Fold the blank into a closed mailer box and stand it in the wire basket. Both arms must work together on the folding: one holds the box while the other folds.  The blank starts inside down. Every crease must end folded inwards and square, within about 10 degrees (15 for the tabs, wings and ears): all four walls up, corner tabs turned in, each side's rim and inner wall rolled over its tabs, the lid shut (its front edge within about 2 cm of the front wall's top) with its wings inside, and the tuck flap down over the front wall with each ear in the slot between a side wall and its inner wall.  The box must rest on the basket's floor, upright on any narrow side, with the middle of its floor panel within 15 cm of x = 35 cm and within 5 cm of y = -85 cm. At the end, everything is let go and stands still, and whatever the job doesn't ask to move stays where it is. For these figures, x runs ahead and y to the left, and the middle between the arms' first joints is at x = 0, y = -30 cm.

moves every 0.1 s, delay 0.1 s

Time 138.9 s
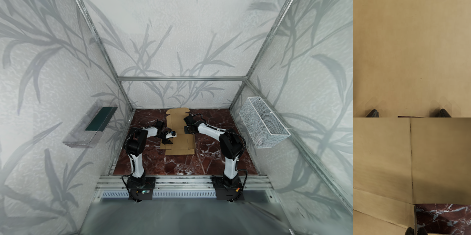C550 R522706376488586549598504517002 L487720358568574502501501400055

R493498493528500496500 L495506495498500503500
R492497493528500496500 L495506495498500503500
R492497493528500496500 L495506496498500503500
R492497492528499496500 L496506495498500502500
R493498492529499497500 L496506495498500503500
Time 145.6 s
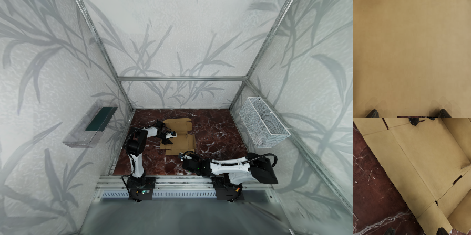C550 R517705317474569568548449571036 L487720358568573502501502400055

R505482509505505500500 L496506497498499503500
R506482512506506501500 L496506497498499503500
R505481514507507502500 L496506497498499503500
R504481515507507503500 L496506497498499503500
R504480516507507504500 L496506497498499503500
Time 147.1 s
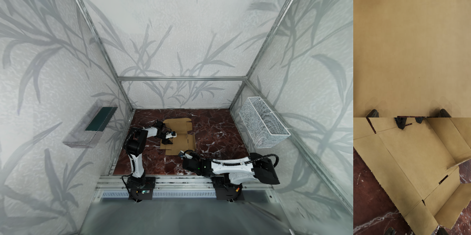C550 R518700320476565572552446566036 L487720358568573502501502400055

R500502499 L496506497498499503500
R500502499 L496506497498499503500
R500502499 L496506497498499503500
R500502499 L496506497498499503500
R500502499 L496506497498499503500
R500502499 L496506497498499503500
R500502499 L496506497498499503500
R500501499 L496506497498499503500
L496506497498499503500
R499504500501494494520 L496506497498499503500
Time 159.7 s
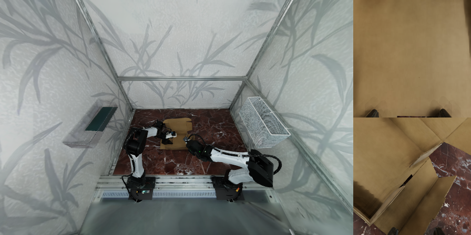C550 R528700341489570570573457554031 L487720358568573502501501400055

R511492501497527515500 L496506497498499503500
R512492501497527515500 L496506497498499503500
R512492501497527515500 L496506497498499503500
R512492501496527515500 L496506497498499503500
R511492501496527515500 L496506497498499503500
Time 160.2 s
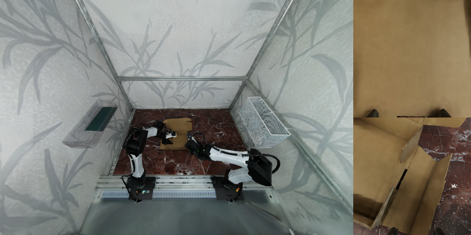C550 R529699340495574567592478531031 L487720358568573502501501400055

R512493500496527515500 L496506497498499503500
R512494500496527515500 L496506497498499503500
R512494499495526515500 L496506497498499503500
R509494500497519510500 L496506497498499503500
R508494502498513505500 L496506497498499503500
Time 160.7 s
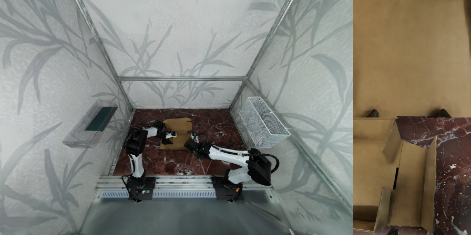C550 R530699339498577563600498505031 L487720358568573502501501400055

R508494503500508501500 L496506497498499503500
R508494504500505499500 L496506497498499503500
R507493504501504499500 L496506497498499503500
R507493504501503498500 L496506497498499503500
R506494504501502498500 L496506497498499503500
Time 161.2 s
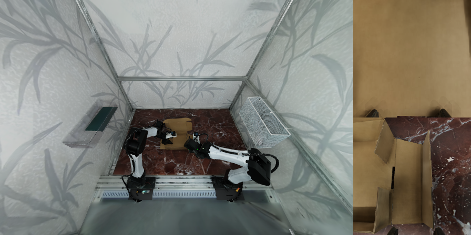C550 R531699338500578562600501499031 L487720358568573502501501400055

R505495504 L496506497498499503500
R504497503 L496506497498499503500
R502497502 L496506497498499503500
R501497501 L496506497498499503500
R500498501 L496506497498499503500
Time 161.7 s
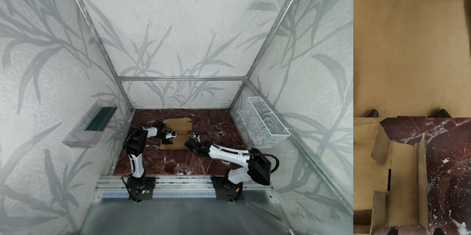C550 R532698339502578562600499498031 L487720358568573502501501400055

R500499501 L496506497498499503500
L496506497498499503500
L496506497498499503500
L496506497498499503500
R492501513503500500500 L496506497498499503500
R484503526506500500500 L496506497498499503500
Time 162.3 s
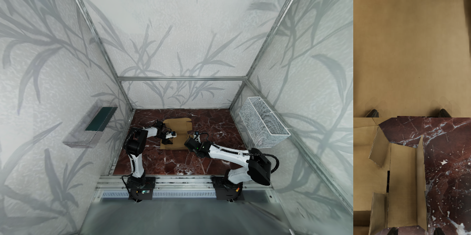C550 R532698340502578563600499498031 L487720358568573502501501400055

R477506537508500501500 L496506497498499503500
R480505532507499501500 L496506497498499503500
R479503533508499502500 L496506497498499503500
R477501536510499502500 L496506497498499503500
R473502542511499502500 L496506497498499503500
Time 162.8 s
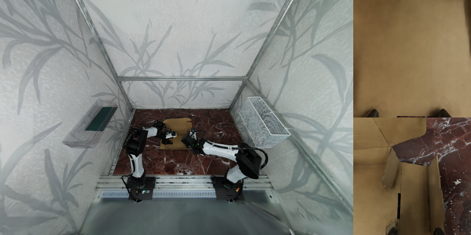C550 R526700351503573569600498498031 L487720358568573502501501400055

R479503534509499502500 L496506497498499503500
R483510527507499502500 L496506497498499503500
R486517523506500502500 L496506497498499503500
R489516517505500501500 L496506497498499503500
R493519511503500501500 L496506497498499503500
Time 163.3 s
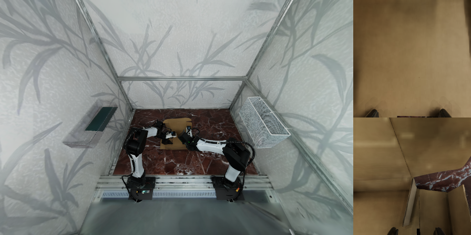C550 R520707361503567574600497498031 L487720358568573502501501400055

R495517507503500502500 L496506497498499503500
R497519505502500502500 L496506497498499503500
R501523502 L496506497498499503500
R507519499 L496506497498499503500
R510514499 L496506497498499503500
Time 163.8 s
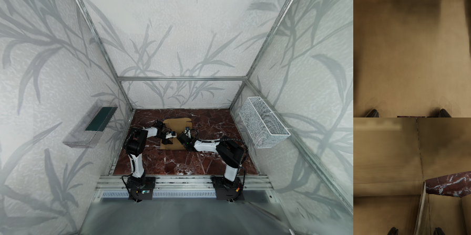C550 R518710363502566575600499498031 L487720358568573502501501400055

R511509500 L496506497498499503500
R511507499 L496506497498499503500
R511506498 L496506497498499503500
R512505497 L496506497498499503500
R509503497 L496506497498499503500
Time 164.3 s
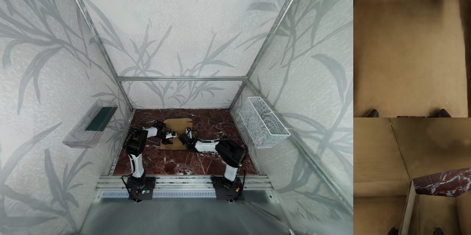C550 R522712364504565576600498497031 L487720358568573502501501400055

R506501497 L496506497498499503500
R502500497 L496506497498499503500
R501500497499498503500 L496506497498499503500
R501500497499498503500 L496506497498499503500
R501500497499499503500 L496506497498499503500
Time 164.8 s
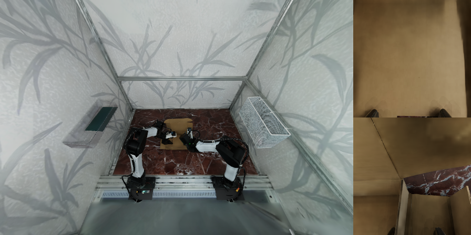C550 R524713363504565576600497497031 L487720358568573502501501400055

R499500498 L496506497498499503500
R498500499 L496506497498499503500
L496506497498499503500
L496506497498499503500
L496506497498499503500
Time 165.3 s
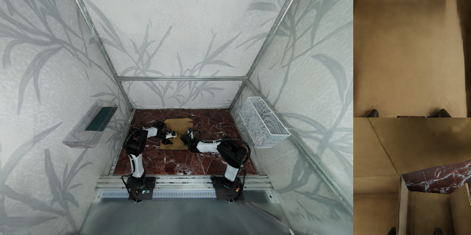C550 R524713363502566575600499498031 L487720358568573502501501400055

R497495501 L496506497498499503500
R494490500 L496506497498499503500
R494478500 L496506497498499503500
R494467501 L496506497498499503500
R503464492497500500500 L496506497498499503500
